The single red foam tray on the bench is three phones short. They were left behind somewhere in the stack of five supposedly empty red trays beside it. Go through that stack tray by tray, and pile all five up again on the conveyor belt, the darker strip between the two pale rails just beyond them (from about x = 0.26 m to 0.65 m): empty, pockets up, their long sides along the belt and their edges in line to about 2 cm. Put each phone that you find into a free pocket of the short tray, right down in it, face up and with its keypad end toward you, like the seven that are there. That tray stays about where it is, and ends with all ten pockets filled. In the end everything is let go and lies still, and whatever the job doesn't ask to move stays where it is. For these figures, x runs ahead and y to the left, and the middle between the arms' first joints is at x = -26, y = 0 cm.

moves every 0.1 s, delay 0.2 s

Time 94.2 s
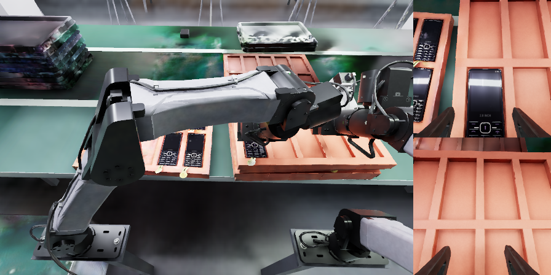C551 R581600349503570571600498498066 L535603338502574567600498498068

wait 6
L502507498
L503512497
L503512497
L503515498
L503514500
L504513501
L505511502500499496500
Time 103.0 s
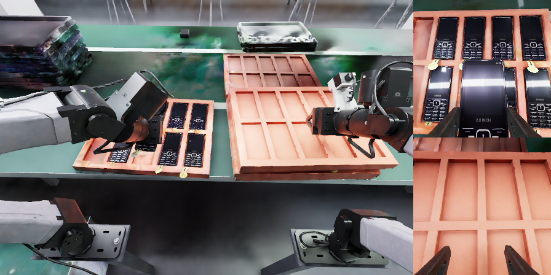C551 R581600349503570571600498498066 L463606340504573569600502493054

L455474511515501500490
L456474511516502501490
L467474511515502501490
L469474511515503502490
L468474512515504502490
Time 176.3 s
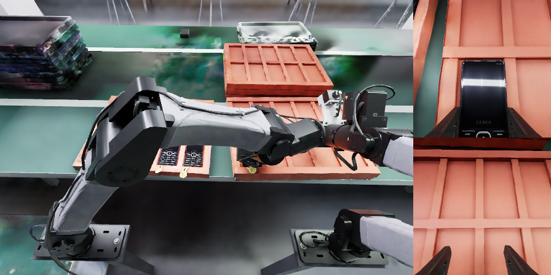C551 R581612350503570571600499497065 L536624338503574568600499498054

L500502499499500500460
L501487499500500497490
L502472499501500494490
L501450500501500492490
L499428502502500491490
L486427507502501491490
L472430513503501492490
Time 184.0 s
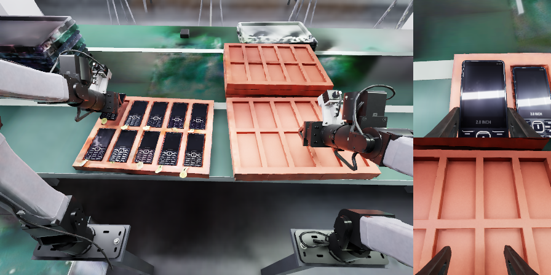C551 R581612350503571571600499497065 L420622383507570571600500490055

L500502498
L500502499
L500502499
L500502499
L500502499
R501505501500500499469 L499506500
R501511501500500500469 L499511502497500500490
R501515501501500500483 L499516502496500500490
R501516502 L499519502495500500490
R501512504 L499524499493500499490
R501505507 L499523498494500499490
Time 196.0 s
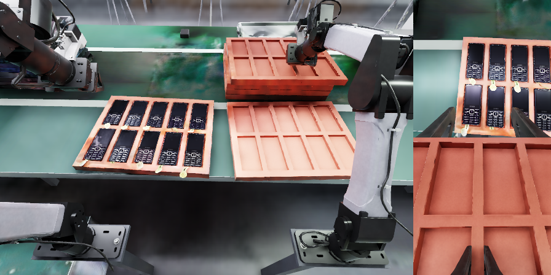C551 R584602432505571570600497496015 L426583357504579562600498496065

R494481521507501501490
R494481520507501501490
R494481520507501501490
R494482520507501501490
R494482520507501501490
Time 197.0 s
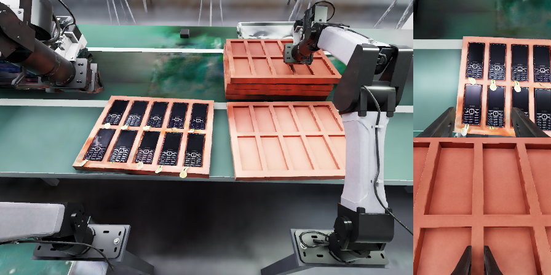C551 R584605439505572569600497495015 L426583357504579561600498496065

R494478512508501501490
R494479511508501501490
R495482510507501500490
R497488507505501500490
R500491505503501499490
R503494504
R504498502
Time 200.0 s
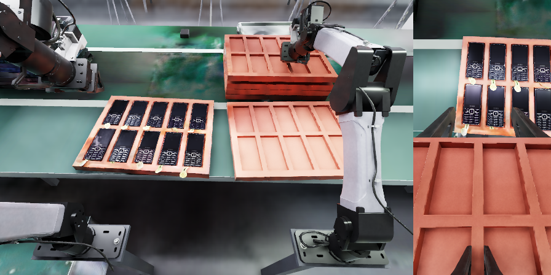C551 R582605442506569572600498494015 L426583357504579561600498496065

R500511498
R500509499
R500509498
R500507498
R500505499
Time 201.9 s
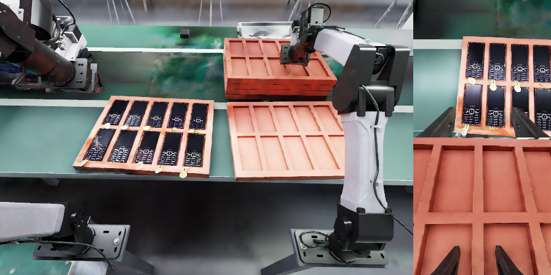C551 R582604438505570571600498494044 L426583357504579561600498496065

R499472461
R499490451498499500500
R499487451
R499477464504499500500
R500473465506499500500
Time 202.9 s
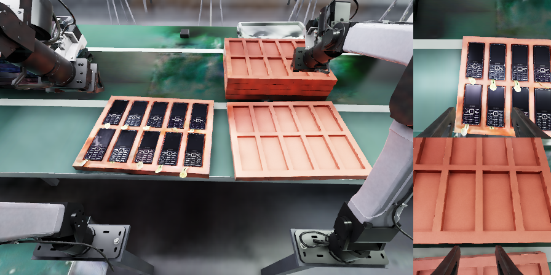C551 R582594408505572569600498495044 L426583357504579561600498496065

R501495461504498500500
R500497462505498500500
R500500464505497500500
R500503464505497500500
R500505465505497500500
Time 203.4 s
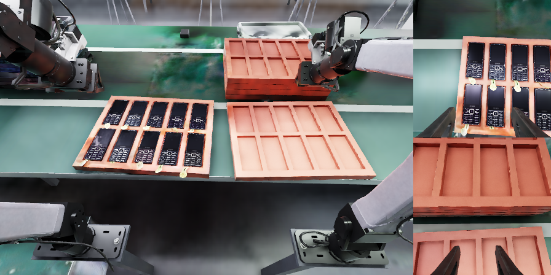C551 R582598392505573568600498494044 L426583357504579561600498496065

R499505466505497500500
R498507465505497500500
R499507465506497500500
R499509465506497500500
R499510464506497500500
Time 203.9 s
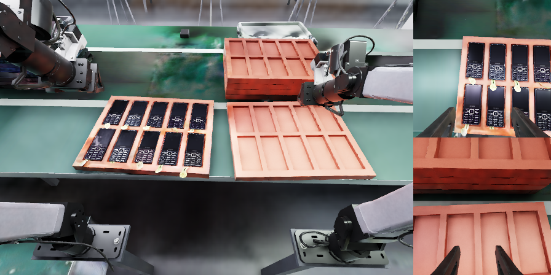C551 R583605378506574567600498494044 L426583357504579561600498496065

R498511464506496500500
R498511465505496500500
R498505476505496500500
R498503480505497500500
R497503482505497501500
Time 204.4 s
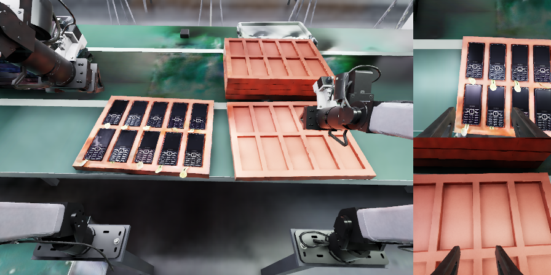C551 R583613363505573568600497495044 L426583357504579561600498496065

R498506479504497501500
R498505481503497501500
R497503485504497500500
R497502488504497500500
R497502488503497500500
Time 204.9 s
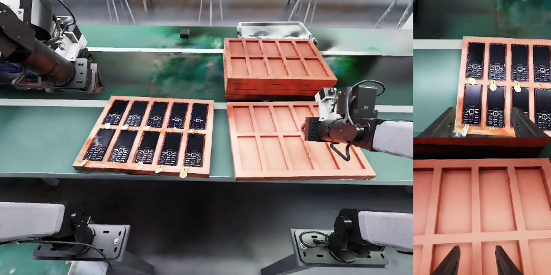C551 R583617356505573569600498495044 L426583357504579561600498496065

R497502489503497500500
R497502489503497500500
R497503488503497500500
R497501490503497500500
R497499493503497500500
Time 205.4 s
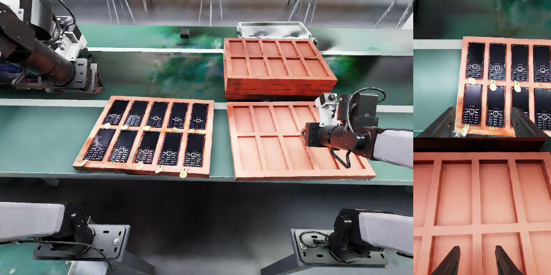C551 R583618353505572569600497495044 L426583357504579561600498496065

R498498495503497501500
R498499495503497501500
R497499495502497500500
R496499495502497500500
R497498497502497500500
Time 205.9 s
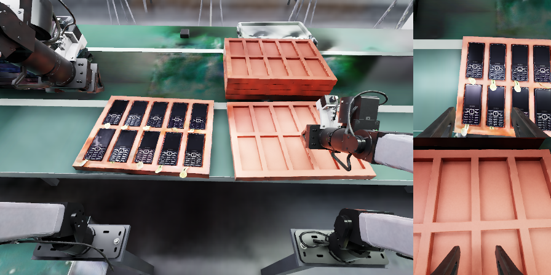C551 R583619352505572570600498495044 L426583357504579561600498496065

R497500498
R498501499
hold
hold
hold
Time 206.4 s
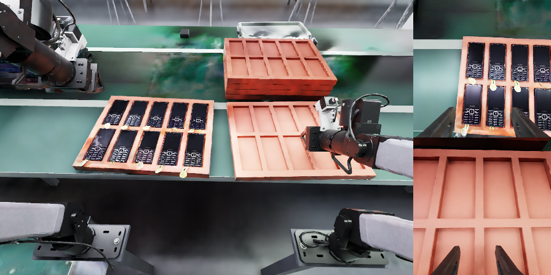C551 R582619351503571571600498498044 L426583357504579561600498496065

R501506500500500500490
R501512501500500500490
R501516501500500500494
R501515501
R502512502
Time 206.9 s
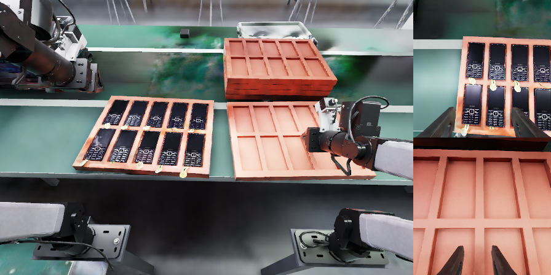C551 R582620351503570572600498499035 L426583357504579561600498496065

R502510503
R502511502
R501513501
R501513501
R501511501
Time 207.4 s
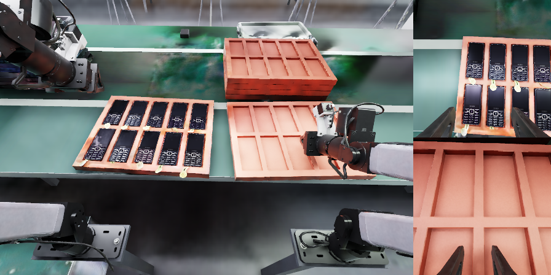C551 R582624351503569572600498499035 L426583357504579561600498496065

R501508501
R501505501
R501505500
R501506499
R500507499
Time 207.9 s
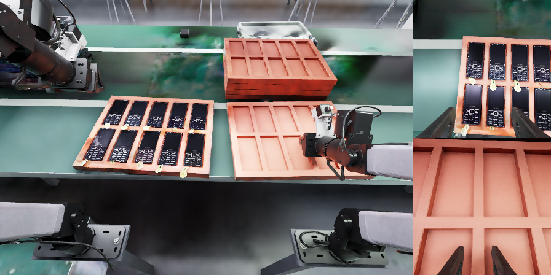C551 R583625351503569573600498499035 L426583357504579561600498496065

R500506499
R500503499
hold
hold
hold
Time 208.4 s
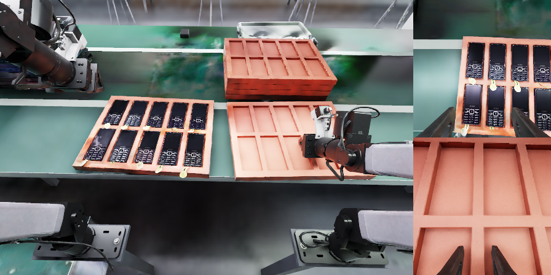C551 R583627351502570571600498499035 L426583357504579561600498496065

R500500500500501500465
R500500500500501500465
R500500500500501500485
R500500500500501500485
R501500500500501500485
R501485500
R501470500502501500490
R500451500
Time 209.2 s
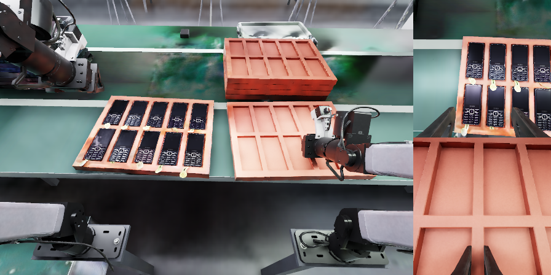C551 R583627351503570571600498499015 L426583357504579561600498496065

R500435505505500500490
R501422509507500500490
R501419506507500501490
R500421503505500501490
R500421503504501501490
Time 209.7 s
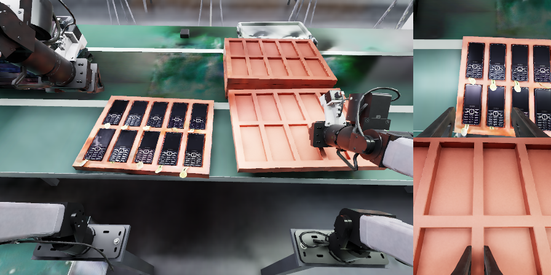C551 R583610351503568574600497499015 L426583357504579561600498496065

R499437515503501501490
R499452526
R499468534
R498480540
R497479544504501501490
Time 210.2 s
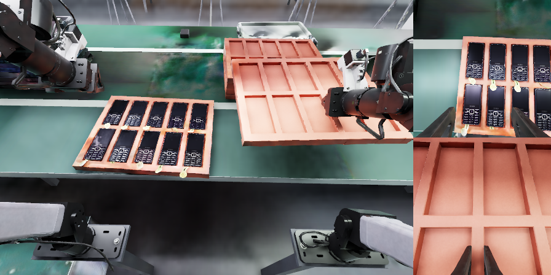C551 R583588357503565576600498498015 L426583357504579561600498496065

R498476550507502501490
R499473540509502500490
R499468545511502500490
R499466549512502500490
R498467559512502501490
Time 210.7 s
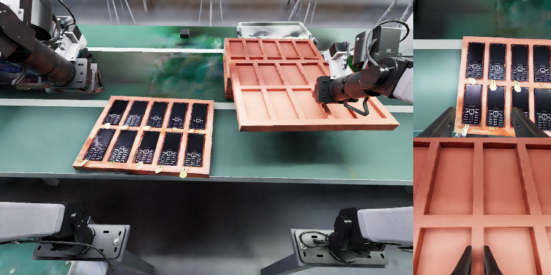C551 R583592369503572570600498499015 L426583357504579561600498496065

R499469547511502501490
R498470546511502501490
R498470548511502500490
R497470557510502500490
R498472546510502500490
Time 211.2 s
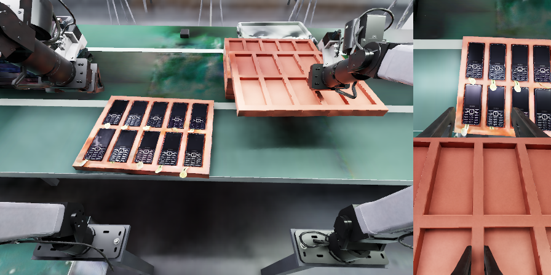C551 R583591383503571570600498498015 L426583357504579561600498496065

R498472546510502501490
R498473547509502501490
R498473553509502501490
R497476554508502501490
R496479551507502501490
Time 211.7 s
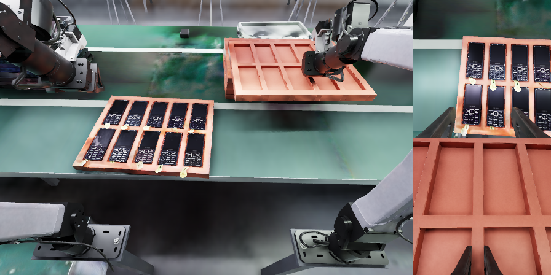C551 R583590400504570572600497497015 L426583357504579561600498496065

R496480542506502501490
R496483542505502501490
R497485543504502501490
R497485536504502501490
R497490536503501501490
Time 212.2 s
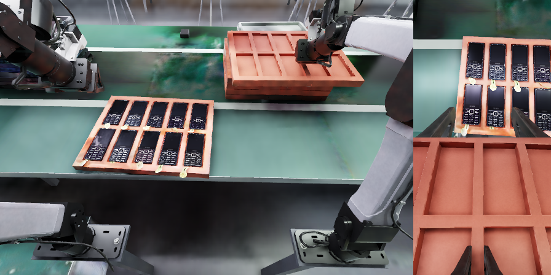C551 R583589417505568573600498496015 L426583357504579561600498496065

R497493534
R496491531503501501490
R496494527
R495495522
R495493524503501501490
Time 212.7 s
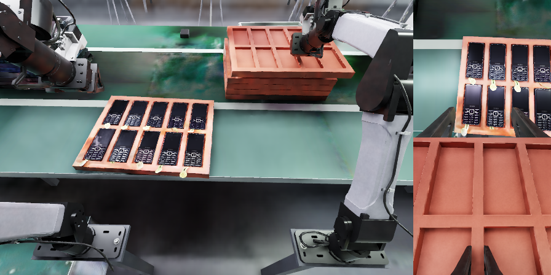C551 R584592430505568573600498495015 L426583357504579561600498496065

R495492521503501501490
R496492517503501501490
R496491515503501501490
R496490514503501501490
R496490514504501501490
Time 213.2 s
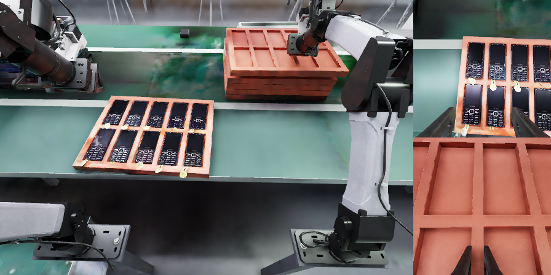C551 R584595436505569572600498495015 L426583357504579561600498496065

R496490513504501501490
R496491513503501501490
R496490512503501501490
R496488509504501501490
R495488505503501501490
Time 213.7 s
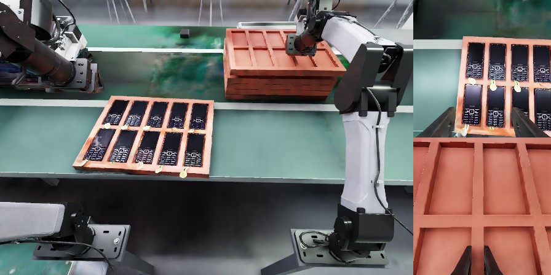C551 R584597440505569572600498495015 L426583357504579561600498496065

R495487505504501501490
R495487505504501501490
R496486506504501500490
R496486506504501500490
R498488505504501500490
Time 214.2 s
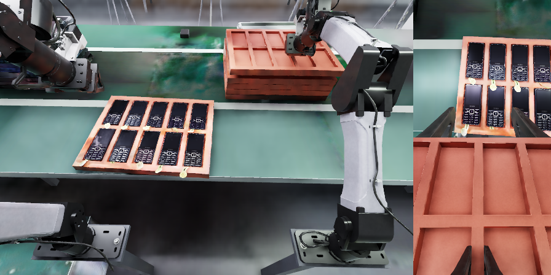C551 R583597440505570572600498495015 L426583357504579561600498496065

R500496502
hold
R502501500
hold
hold
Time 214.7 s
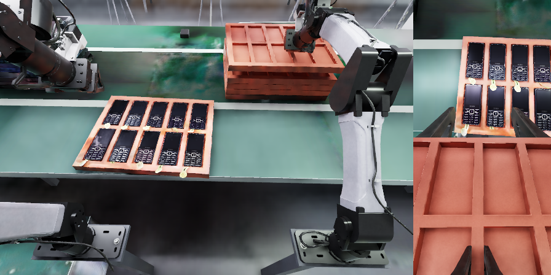C551 R582594441506567574600498494015 L426583357504579561600498496065

hold
hold
R501496501
R501494501
R501494500
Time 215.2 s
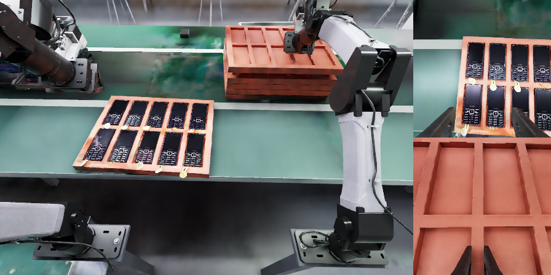C551 R582595441506568573600498494015 L426583357504579561600498496065

R501494500
R501501500500499500490
R500506500499499500490
R500510500498499500490
R499514500
R499516500497499500490
R499519500496499500490
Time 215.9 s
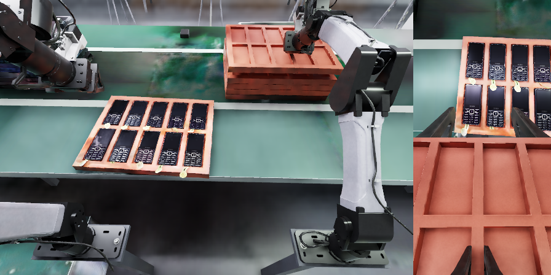C551 R582595442506567574600498494015 L426583357504579561600498496065

R499520500496499500490
R499523500496499500490
R499524500495499500490
R499523500495499500490
R499522499495499500490
R499521499496499500490
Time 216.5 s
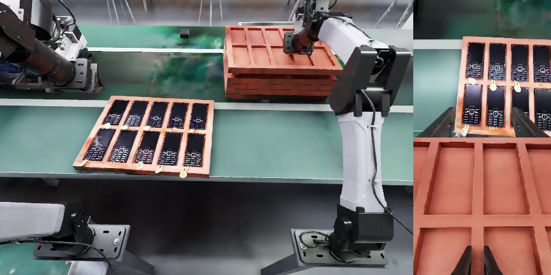C551 R582596442506567574600498494015 L426583357504579561600498496065

R500519499496499500490
R500520499496499500490
R499518499496499500490
R498515499497499500490
R499510499
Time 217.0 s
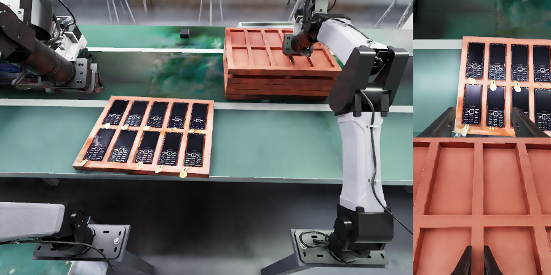C551 R582598442506568573600498494015 L426583357504579561600498496065

R500503499
hold
hold
R499500499500500500530
R500500499500500500530
R500500499499500500525
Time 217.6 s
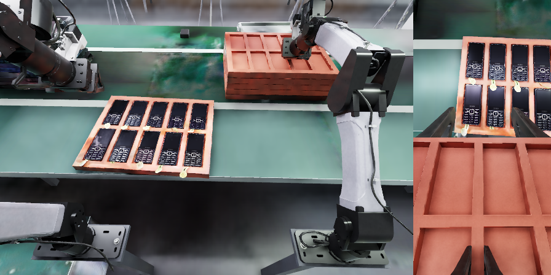C551 R582602442506570571600498494017 L426583357504579561600498496065

R500501497
R500501497
R500501497
R500501497
R500483489501500500500
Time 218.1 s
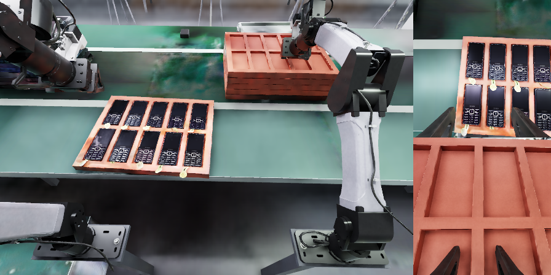C551 R582601442506569572600498494044 L426583357504579561600498496065

R500465481504500500500
R499453468504500500500
R499439460506500500500
R500440466507500500500
R500450475507500500500
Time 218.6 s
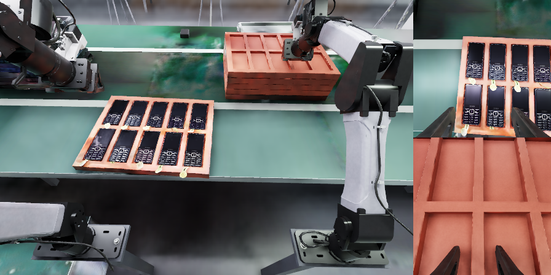C551 R582599435506572569600498494044 L426583357504579561600498496065

R500466483506500500500
R500482485503500499500
R500487486
R500481488503500500500
R501475489505500500500
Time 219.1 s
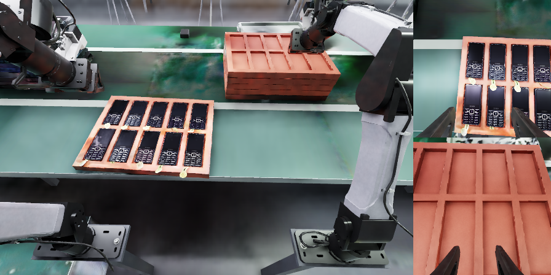C551 R582588427505570571600498494044 L426583357504579561600498496065

R501472488506500500500
R500474487505500500500
R500477490505500499500
R500480494505500499500
R500483495504500500500
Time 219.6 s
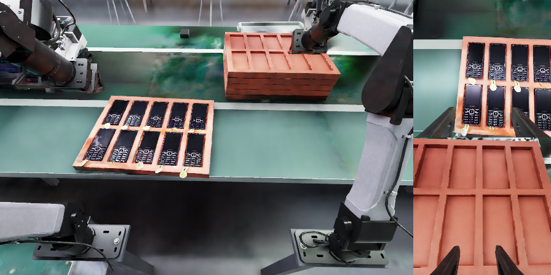C551 R582586423505571571600498494044 L426583357504579561600498496065

R500483496504500500500
R501483496504500500500
R500483496504500500500
R500484496504500500500
R500488498503500500500
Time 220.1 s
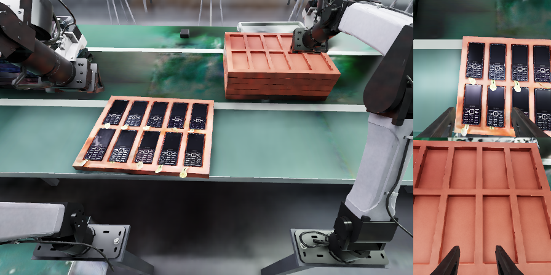C551 R582585423505570571600498494044 L426583357504579561600498496065

R500494500
hold
R500503501
R500503501
R500504501
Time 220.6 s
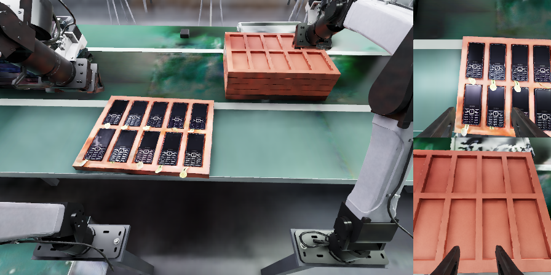C551 R582581422505568573600498494044 L426583357504579561600498496065

R500503501
R500503501
R500503501
R500503501
R500503501
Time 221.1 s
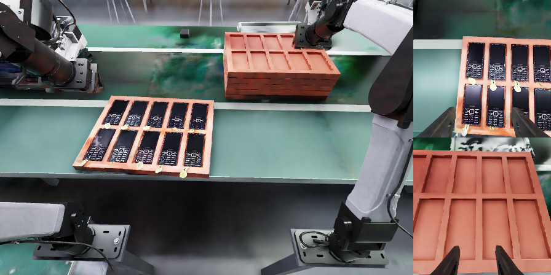C551 R582581422505568574600498494044 L426583357504579561600498496065

R500503501
R500503501
R500503501
R500503501
R500503501
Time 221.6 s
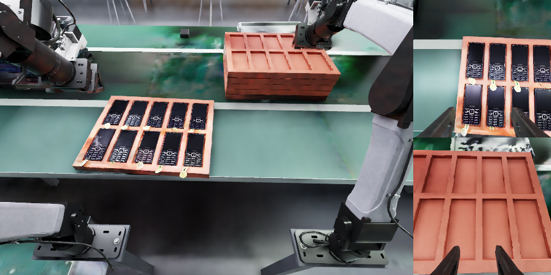C551 R582581422505568574600498494044 L426583357504579561600498496065

R500503501
R500503500
R500503500
R500503500
R500503500
R500503500
done
